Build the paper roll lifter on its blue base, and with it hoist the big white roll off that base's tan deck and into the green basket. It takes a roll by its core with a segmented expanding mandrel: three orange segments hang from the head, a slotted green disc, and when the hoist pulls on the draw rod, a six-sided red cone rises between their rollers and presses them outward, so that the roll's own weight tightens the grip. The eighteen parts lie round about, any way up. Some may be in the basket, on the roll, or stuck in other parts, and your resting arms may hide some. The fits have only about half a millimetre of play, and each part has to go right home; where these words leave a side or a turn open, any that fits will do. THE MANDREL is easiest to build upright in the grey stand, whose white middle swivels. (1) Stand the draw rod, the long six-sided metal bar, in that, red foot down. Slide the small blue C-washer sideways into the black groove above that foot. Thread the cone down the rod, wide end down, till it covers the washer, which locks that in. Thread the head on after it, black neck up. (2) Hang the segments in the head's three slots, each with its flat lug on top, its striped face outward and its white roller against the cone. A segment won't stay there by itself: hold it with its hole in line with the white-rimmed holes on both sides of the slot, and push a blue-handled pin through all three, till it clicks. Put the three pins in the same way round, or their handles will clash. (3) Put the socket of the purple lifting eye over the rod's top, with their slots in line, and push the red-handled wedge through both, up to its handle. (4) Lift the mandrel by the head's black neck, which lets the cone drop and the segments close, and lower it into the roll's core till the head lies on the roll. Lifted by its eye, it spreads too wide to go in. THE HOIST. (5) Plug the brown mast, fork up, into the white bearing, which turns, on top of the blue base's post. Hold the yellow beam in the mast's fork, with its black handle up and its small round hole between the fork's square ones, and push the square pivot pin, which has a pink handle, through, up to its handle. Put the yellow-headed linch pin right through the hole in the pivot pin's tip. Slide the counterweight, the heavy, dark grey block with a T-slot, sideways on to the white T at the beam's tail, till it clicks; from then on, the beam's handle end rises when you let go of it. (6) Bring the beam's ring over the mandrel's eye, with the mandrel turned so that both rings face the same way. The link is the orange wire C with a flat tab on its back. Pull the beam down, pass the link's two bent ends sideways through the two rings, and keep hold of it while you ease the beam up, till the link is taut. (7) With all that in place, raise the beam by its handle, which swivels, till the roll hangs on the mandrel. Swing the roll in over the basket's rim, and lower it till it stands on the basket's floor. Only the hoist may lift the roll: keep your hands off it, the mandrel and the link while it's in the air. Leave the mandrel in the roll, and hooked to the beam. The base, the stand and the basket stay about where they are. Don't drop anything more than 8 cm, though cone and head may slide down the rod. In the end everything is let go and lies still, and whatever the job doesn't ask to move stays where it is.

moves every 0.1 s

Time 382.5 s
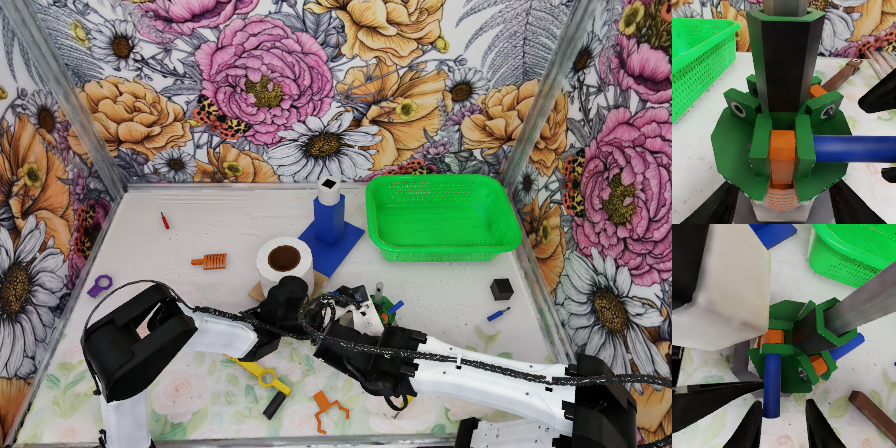C550 R525689334507572569595474518032 L521701345593534517518500402065

R498499500
R499499501
R499498501
R499498501
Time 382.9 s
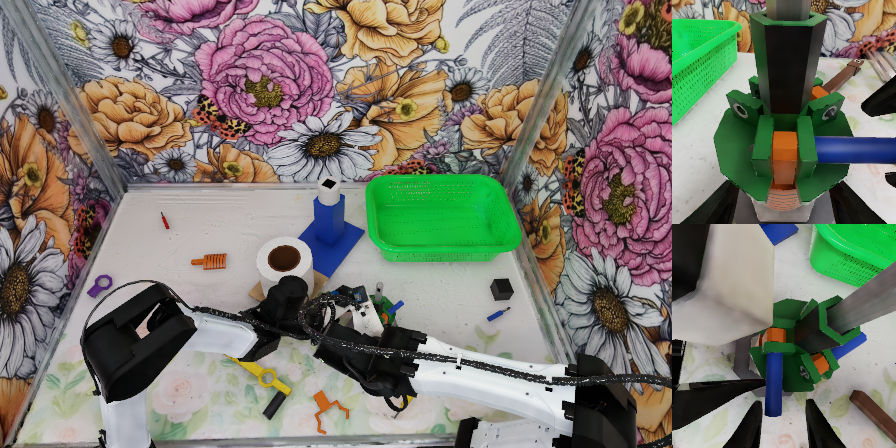C550 R525690334507573568595474518032 L521701346592534518519501402065

R499498501
hold
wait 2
R503492496500501499500
R506484491 L500500500501500500500
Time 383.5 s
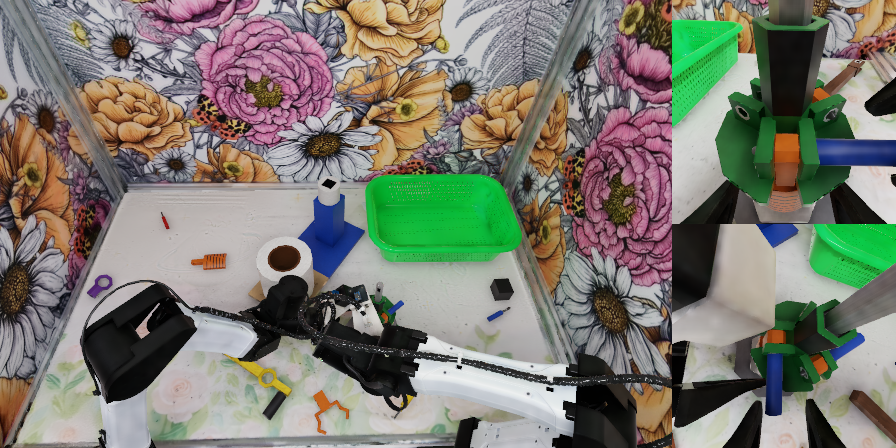C550 R524688334506573568595474518032 L521700346592533518519501402065

R505482487
R507484486
R509489486499502496517
R510490486499503495517
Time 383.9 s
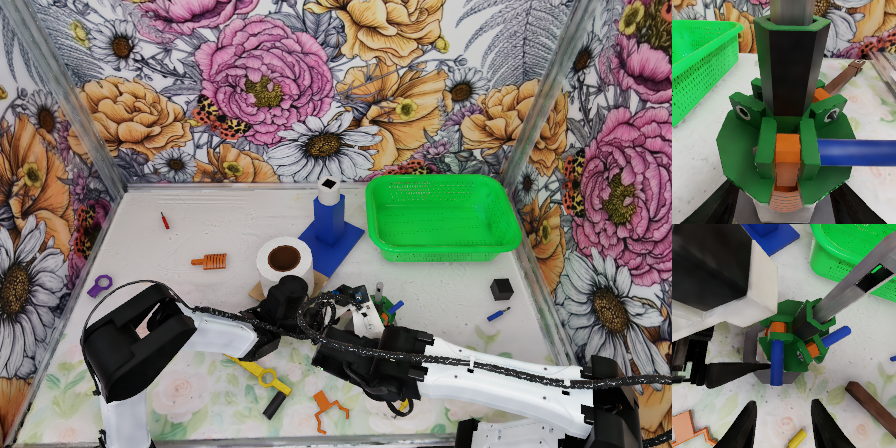C550 R524683330504573568595476519040 L521700346592534518519501402065

R513492483497503495509
R515495479495502494500
R523496476494503493500
R528495473493503492500
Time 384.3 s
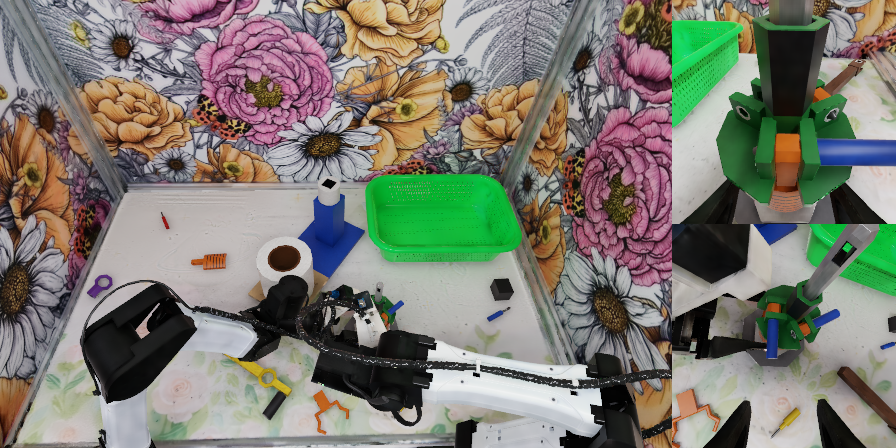C550 R526679323507576565595475520048 L521700346592534519519501402065

R529495470490502493500
R528496467486500493500
R512488476485501497500
R498479486485501501500
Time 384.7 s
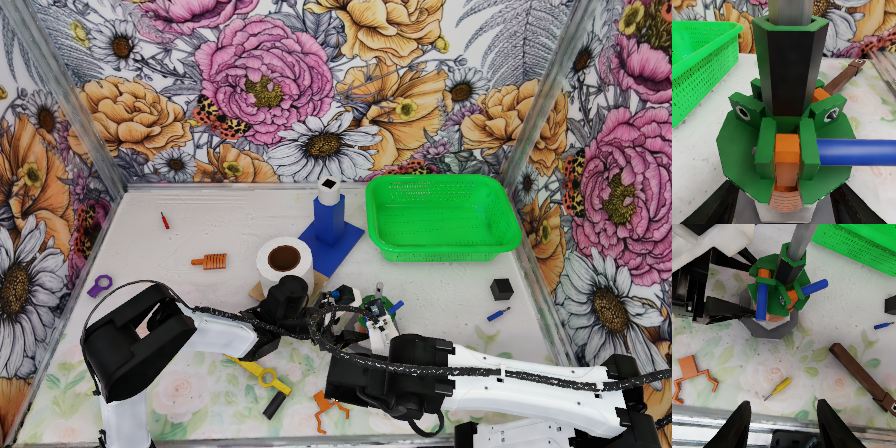C550 R530674316506583556595478523048 L521700346592533519519502402065

R489477495487502502500
R486480503488501501500
R484482507489500500500
R480480511490499502500 L499502499
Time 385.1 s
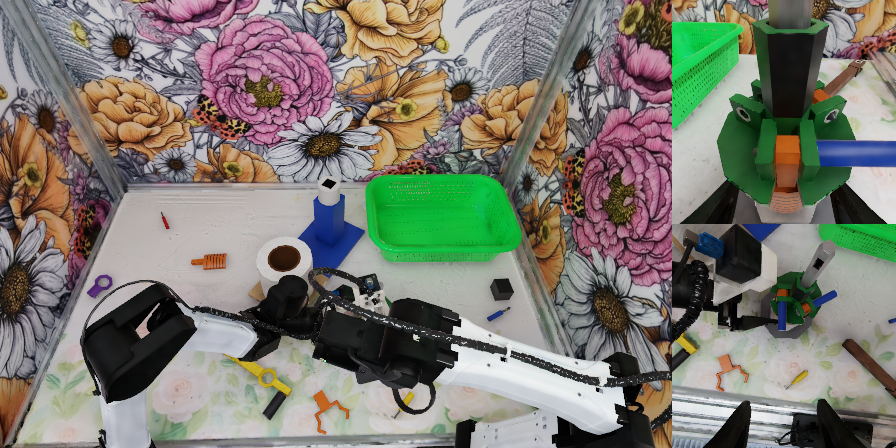C550 R523664318500588548597489520048 L521700346592533519519502402065

R483485508492498501500 L499502499
R484487511493497502500 L499502499
R483486515493496502500 L499502499
R479482521494496504500 L499502499
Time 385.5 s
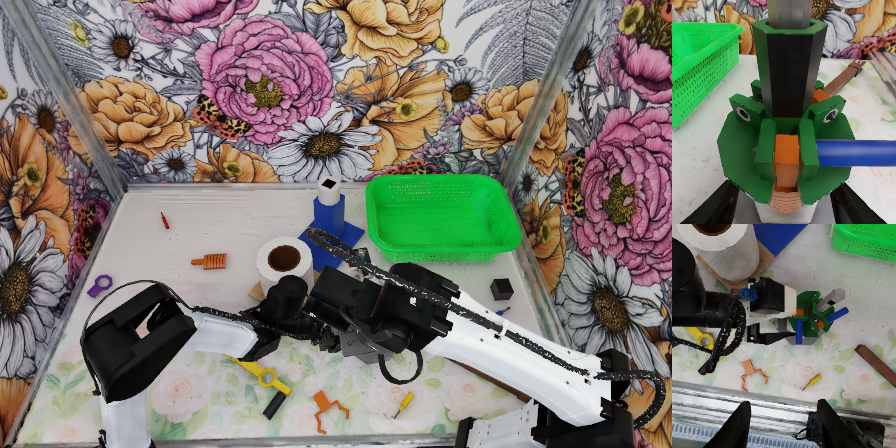C550 R517656323493589544598498520048 L521700346592533519519502402065

R482487517495496503500 L499502499
R482489518495494503500 L499501499499501501500
R482488521495494503500 L500500498
R479484528496494505500 L500499497
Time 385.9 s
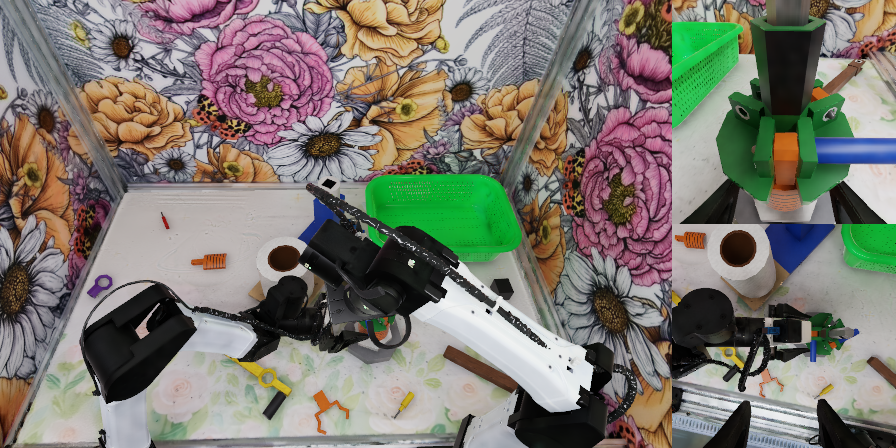C550 R512650330486590542598505520048 L521700346592533519519502402065

R482490522496494504500 L501499497499502501500
R486495524496493503500 L496500497
R489495529496493503500 L492501497
R489493537497493504500 L489501495498502501500
